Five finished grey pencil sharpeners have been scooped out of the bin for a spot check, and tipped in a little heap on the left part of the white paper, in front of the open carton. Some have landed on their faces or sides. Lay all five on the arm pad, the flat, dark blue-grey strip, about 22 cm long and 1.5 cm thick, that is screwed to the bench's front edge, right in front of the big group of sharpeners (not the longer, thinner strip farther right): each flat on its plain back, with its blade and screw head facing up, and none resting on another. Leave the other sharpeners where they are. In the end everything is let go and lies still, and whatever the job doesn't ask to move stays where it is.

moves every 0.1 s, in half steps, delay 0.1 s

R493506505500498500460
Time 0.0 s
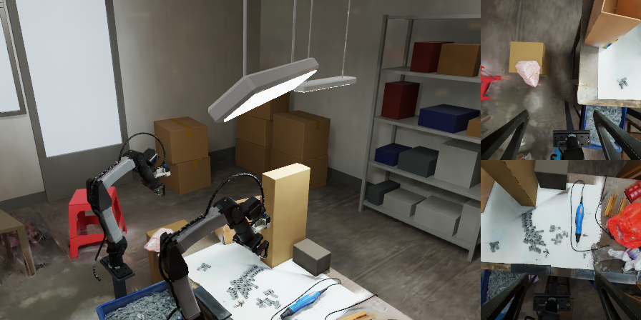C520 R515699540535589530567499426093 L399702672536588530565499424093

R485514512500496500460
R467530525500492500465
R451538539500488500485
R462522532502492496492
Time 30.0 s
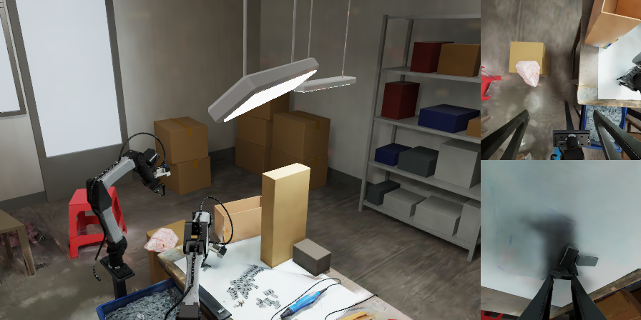C520 R455770621494600495484494401027 L399702672536588530565499424093

R505422468499496454500
R509424457497492453500
R512430447495490451500
R513440435496486449500
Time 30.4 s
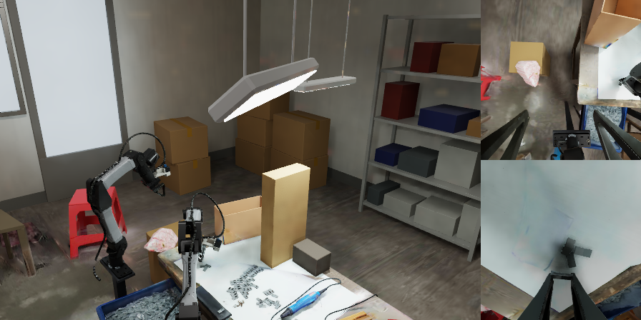C520 R454765619515599497488499401027 L399702672536588530565499424093

R513444433498482449500
R513446433501476450500
R514446441507472451500
R514450441509468453500
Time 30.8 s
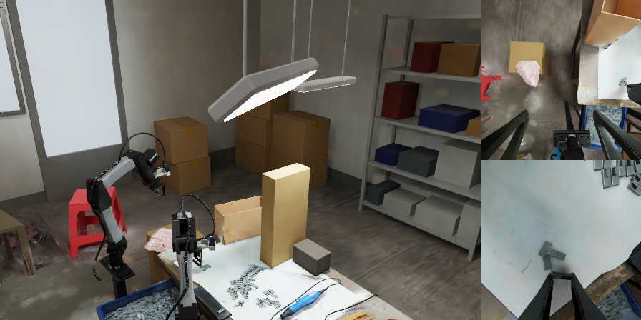C520 R454763608537593496499496400027 L399702672536588530565499424093

R514452445511466453500
R512454447513464455500
R511456451515464455500
R511456453519464456500
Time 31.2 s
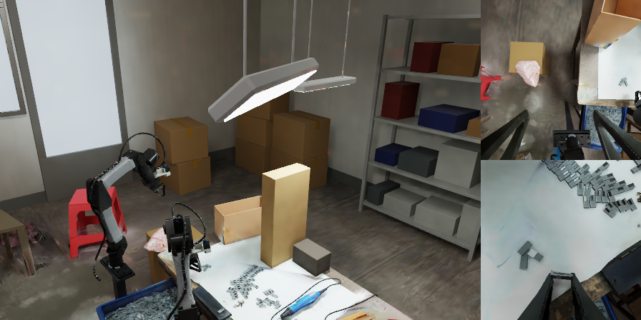C520 R455762596555583506516497401027 L399702672536588530565499424093

R509456455521464456500
R509456455523464456500
R507456456525464456500
R507458456527466459500
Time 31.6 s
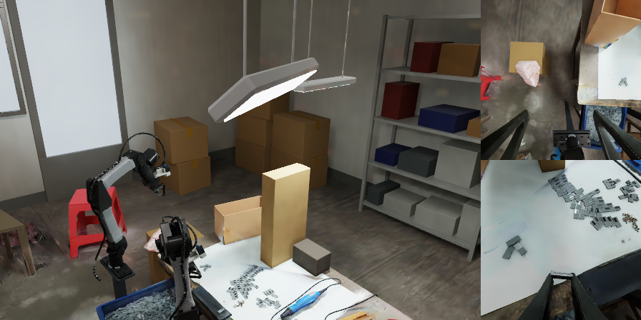C520 R455762585567570523535498406027 L399702672536588530565499424093

R505458458527466459500
R505462458528466461500
R502464460530466461500
R502468468530472467500
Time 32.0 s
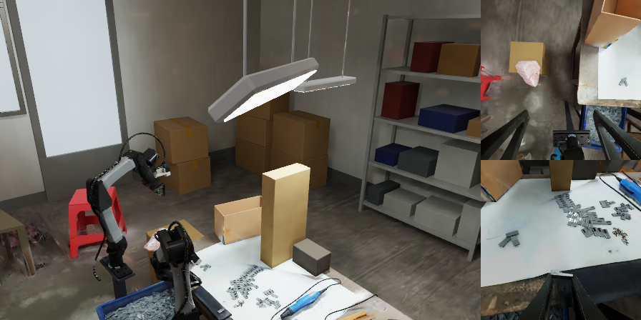C520 R456762574572555543552498415027 L399702672536588530565500424093

R498470478527476473500
R497482492524484481500
R496494498520490484500
R493498505515494490500
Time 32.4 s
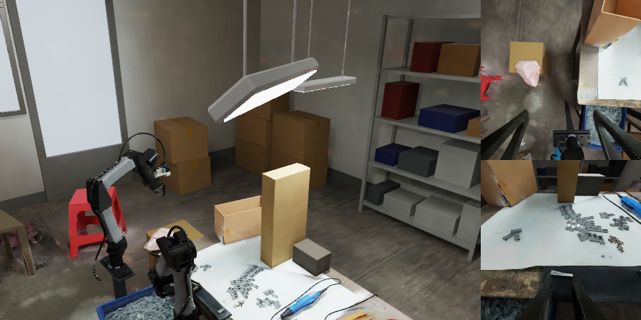C520 R457763568571542557562499422027 L399702672536588530565500424093

R493502507509498491500
R495504506505498492500
R498504504503500492500
R498504502503500494500
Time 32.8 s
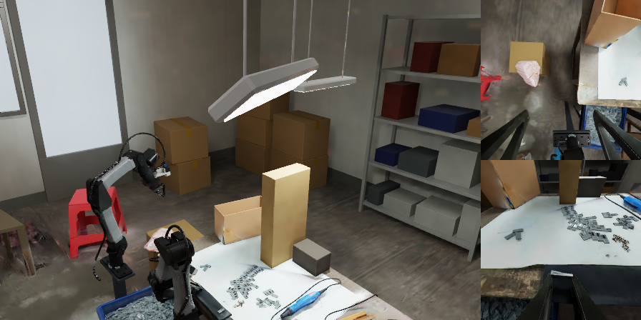C520 R457765569571538559563502423027 L399702672536588530565500424093

R498506502501500494500
R498500500501500494500
R500500498501498492500
R500502498501498492500
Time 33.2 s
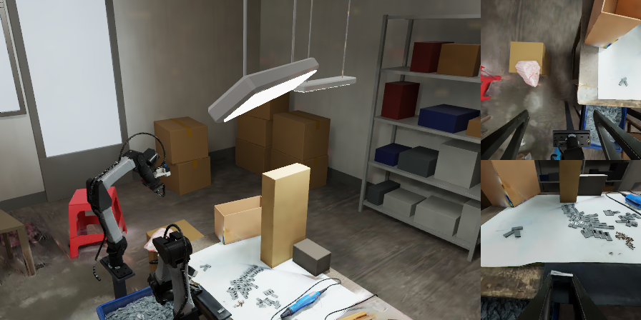C520 R457767569571538559563502423027 L399702672536588530565500424093

R500504498501500492500
R498508498499500494500
R496508498
R496510498494498499500
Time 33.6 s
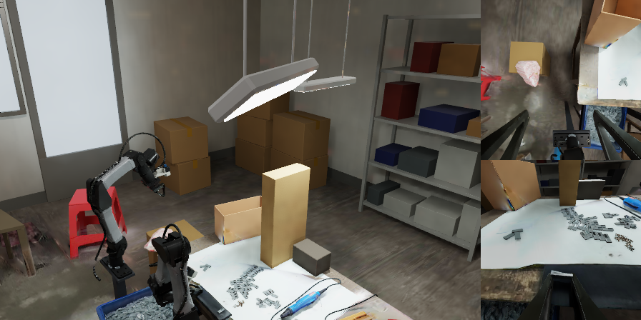C520 R457767570572533560563502423027 L399702672536588530565500424093

R496510498492498501500
R494510497492498501500
R494510495492498501500
R496510496492498501500
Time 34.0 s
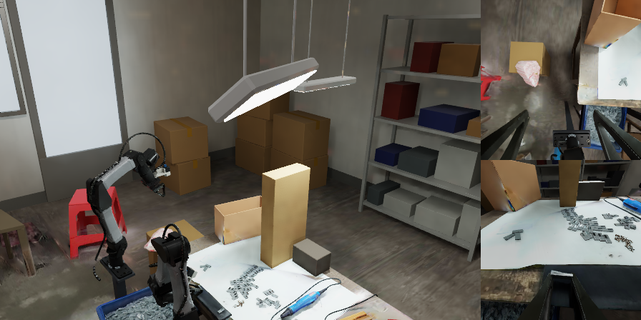C520 R457767570573533561563502423027 L399702672536588530565500424093

R494510497494498503500
R494510497494498503500
R494510497494498503500
R496508498
R498506498
R498506498
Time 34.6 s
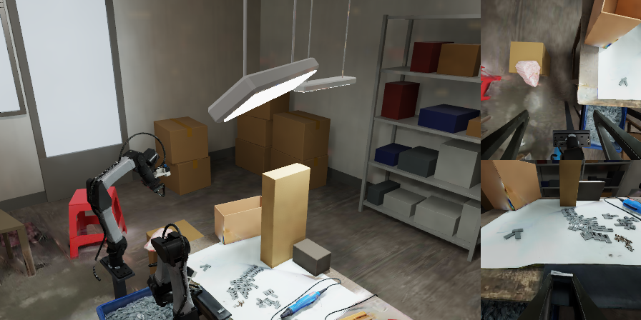C520 R457767570573533560564501423027 L399702672536588530565500424093

R498506498
R498506498
R498506500
R498506498
R498506498
R498506500
R498506500
R498506500
R500502500498500502519
R500498500498500502519
R502500498498500502512
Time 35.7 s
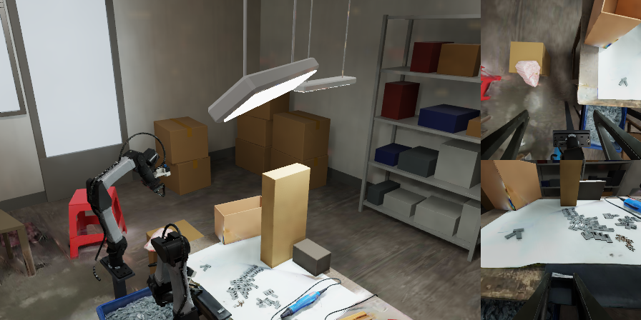C520 R456767570572534561564502423039 L399702672536588530565500424093

R509500495
R509500495
R509500495
R509500495
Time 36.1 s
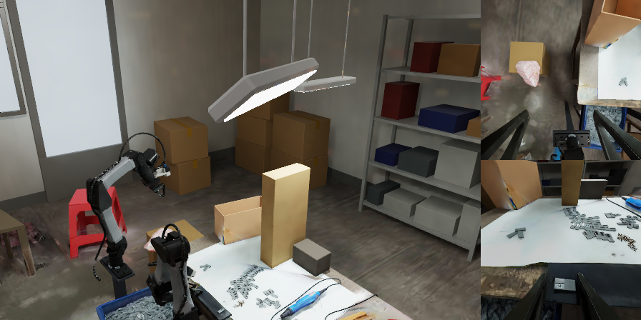C520 R456767570572534561564502423045 L399702672536588530565500424093

R509498495
R507498495
R504498496
R504498498
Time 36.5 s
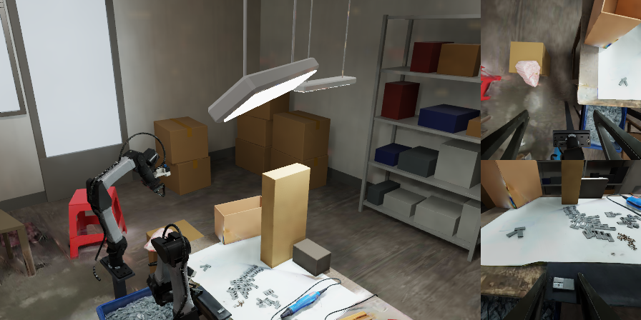C520 R456767570571535561565502424045 L399702672536588530565500424093

R504498498
R504498498
R504498498
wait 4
R502494500500502498495
R502488500500502498495
R500472502
R500456504
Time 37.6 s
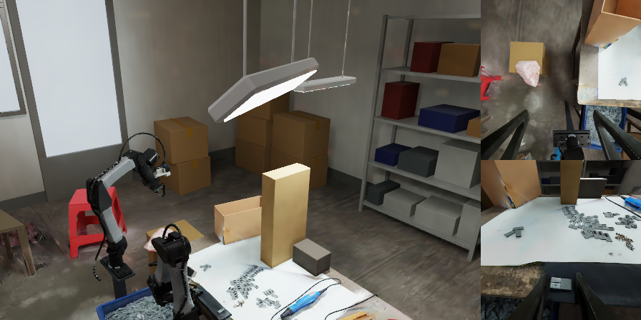C520 R456768569571536560564501423041 L399702672536588530565500424093

R496440514500498502500
R495422530501496506500
R493428547497492512500
R492440557492488515500
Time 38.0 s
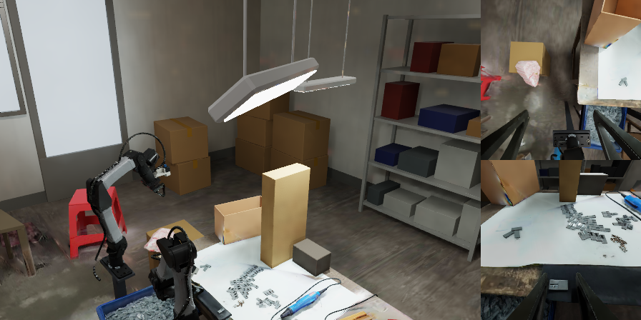C520 R457763569569543558564501423041 L399702672536588530565500424093

R493460566484484518500
R490468573481480522500
R487472583479478528500
R484472587479476530500
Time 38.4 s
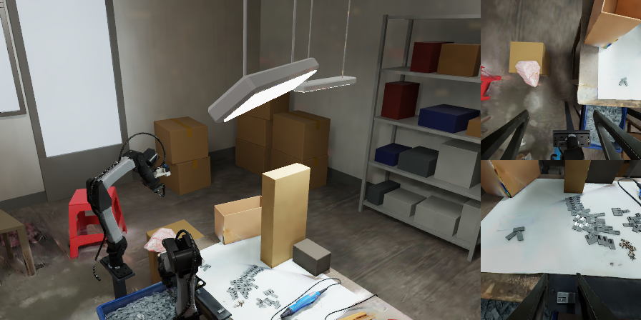C520 R459761575560559553567499425041 L399702672536588530565500424093

R482474589477474530500
R484482587475472529500
R487490583471472529500
R489490581471472529500
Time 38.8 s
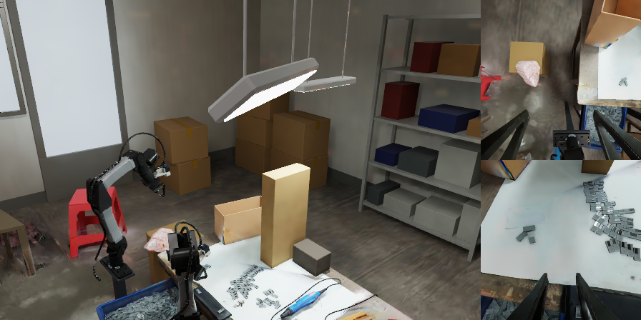C520 R459760586543577546572501431041 L399702672536588530565500424093

R487488581469472527500
R489490581469470527500
R491490578467472525500
R494492570469472523500
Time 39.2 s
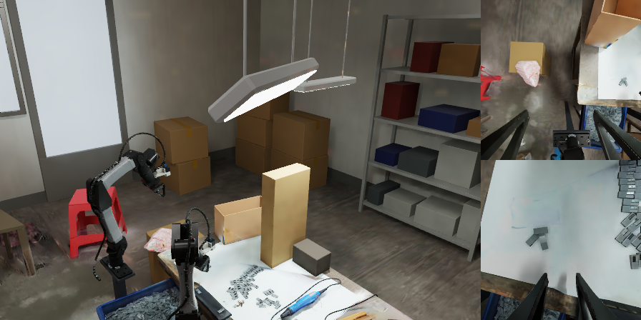C520 R459761597524591533578503437041 L399702672536588530565500424093

R495490550478478514500
R494490540481478512500
R496490536481480508500
R503488547485484506500
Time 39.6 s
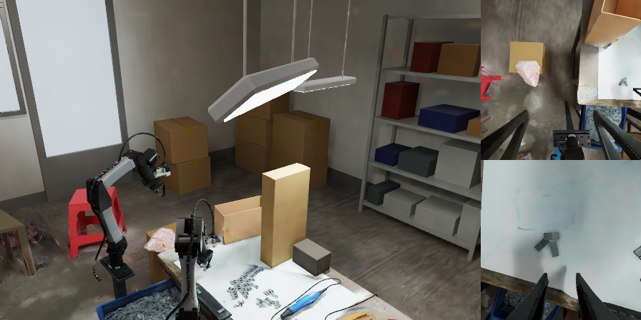C520 R458762603509598519583504444041 L399702672536588530565500424093

R506488537492488501500
R507488527494488499500
R505486529496488500500
R508486537496488500500
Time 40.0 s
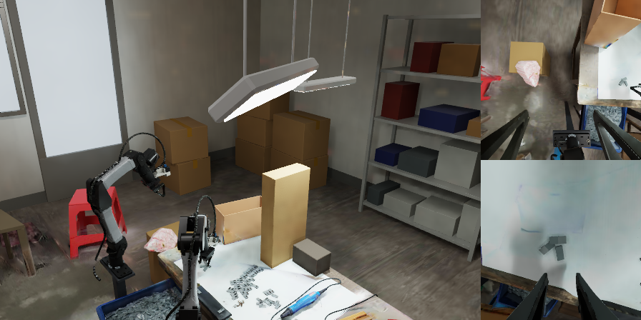C520 R458762606502599510585504447041 L399702672536588530565500424093

R510488539498490498500
R510490535496490498500
R508492533496490498500
R509490531498490496500
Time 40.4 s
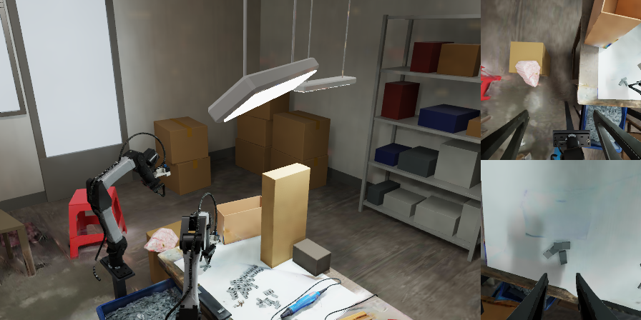C520 R458762610498600505586504449041 L399702672536588530565500424093

R509492525503492494500
R510490519505492492500
R510488521507494493500
R511488525509494491500
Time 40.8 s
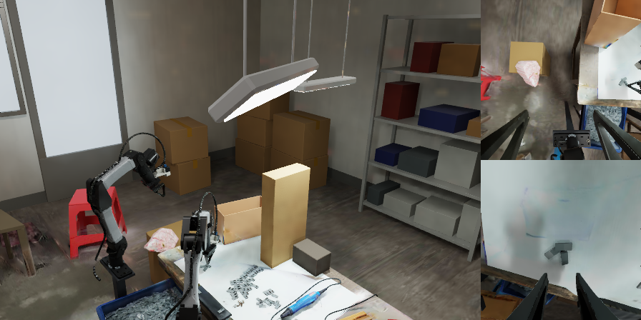C520 R458762610496600501587504450041 L399702672536588530565500424093

R511488527511496491500
R511490525509496491500
R508496519507496493500
R507498513505498494500
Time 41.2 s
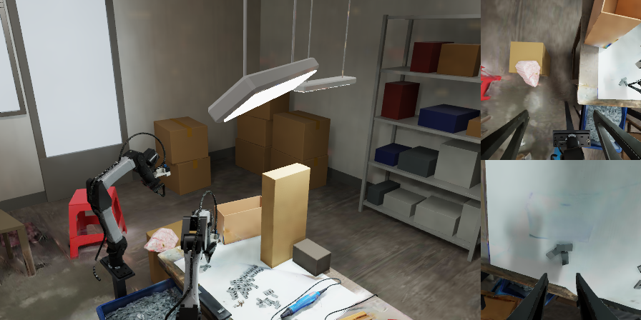C520 R458761612497600503587504452041 L399702672536588530565500424093

R503502506
R502502504
hold
hold
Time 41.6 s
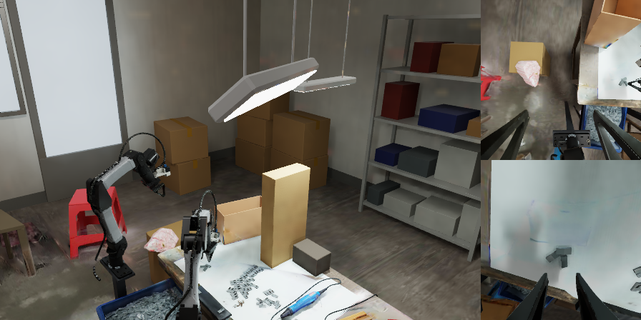C520 R459761613499600505588503452041 L399702672536588530565500424093

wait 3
R500502500498500502500
R500504500496500502500
R502508502491500505500
R502510500489498507500
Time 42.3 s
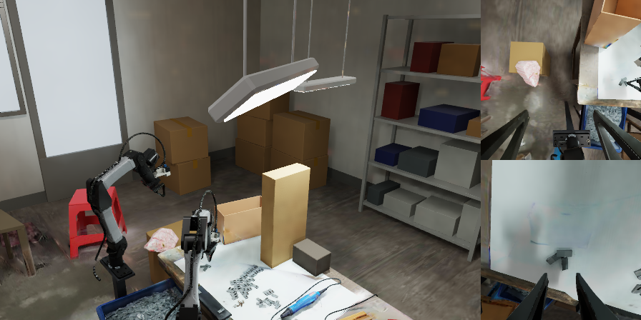C520 R459761614500600505588503452041 L399702672536588530565500424093

R504512498485498510500
R507514495479498512500
R507516495476498514500
R505520489474498515500
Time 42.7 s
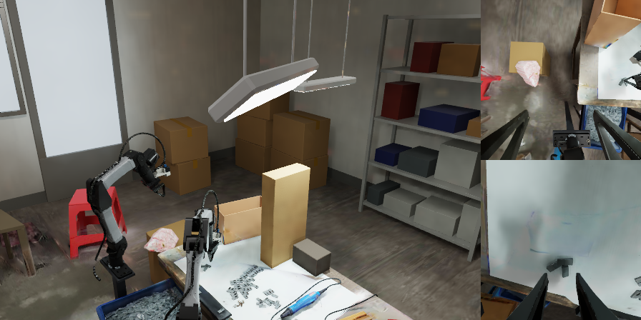C520 R461764618497600501588503453041 L399702672536588530565500424093

R500520480472498515500
R498518478472498515500
R497516475476498514500
R495514473479498512500
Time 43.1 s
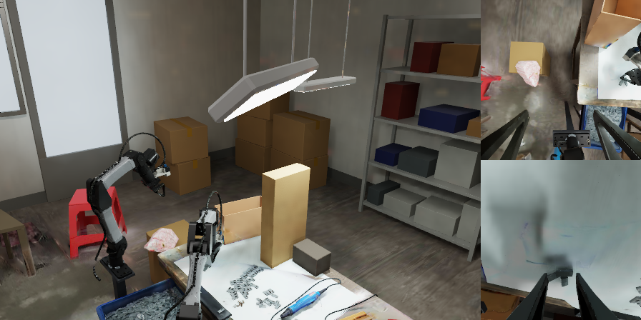C520 R462768620493599492588503453041 L399702672536588530565500424093

R493508471483500510500
R494508477487500509500
R494510479487500509500
R496512481489500507500
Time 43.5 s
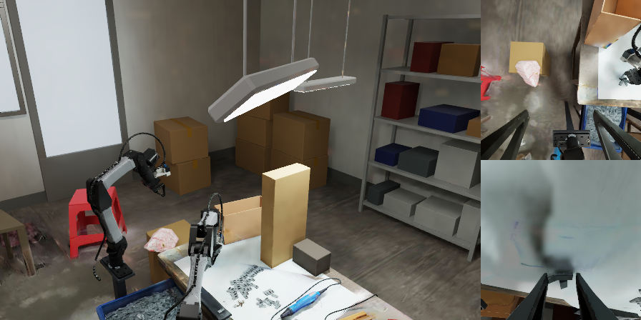C520 R462770618490599487589502454041 L399702672536588530565500424093

R496510483489500507500
R496504481491500507500
R496500483491502505500
R496498483493502505500
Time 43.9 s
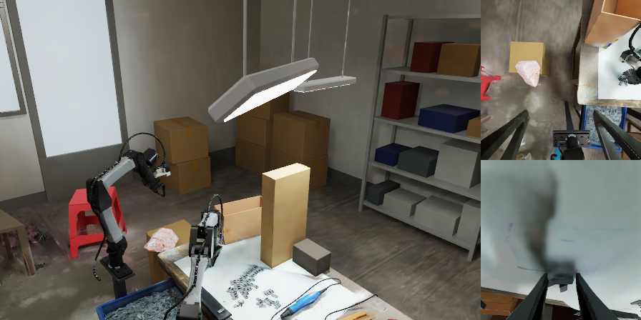C520 R462771618490598485589502454041 L399702672536588530565500424093

R498498486493502505500
R497500488494502503500
R499500490
R499500494
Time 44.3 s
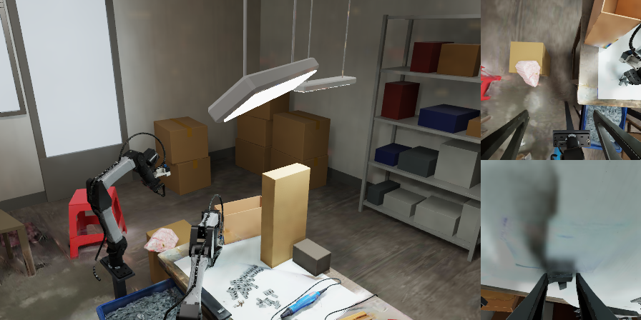C520 R462771617488598483588503453041 L399702672536588530565500424093

hold
hold
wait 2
R500504502502500500495
R500510502502500500495
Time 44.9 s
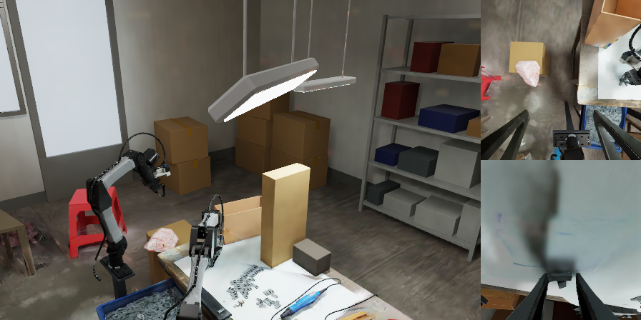C520 R462771616488598482588503453040 L399702672536588530565500424093

R500510502502500500494
R500506502502500500494
R502506502502500498494
R502506502500500498494
